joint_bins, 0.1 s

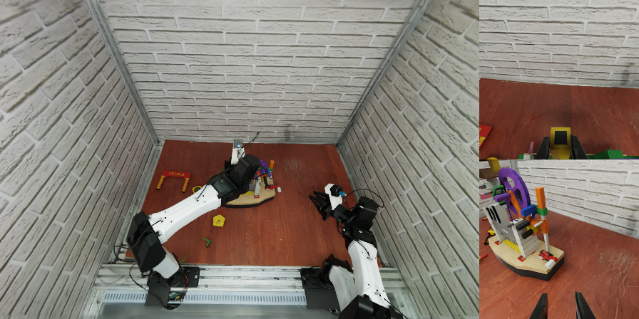R joints -23 45 24 -5 -60 -23, 266 -257 209, 75 63 -22, 64 -77 0, 25. L joints -49 90 82 -21 -49 -24, 380 58 315, 94 6 -33, 6 -100 1, 18. Camera -107 56 915, 62 -1 -79, 1 -100 2

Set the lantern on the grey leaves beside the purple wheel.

128 128 128 128 128 128 70 128 128 128 128 128 128 0
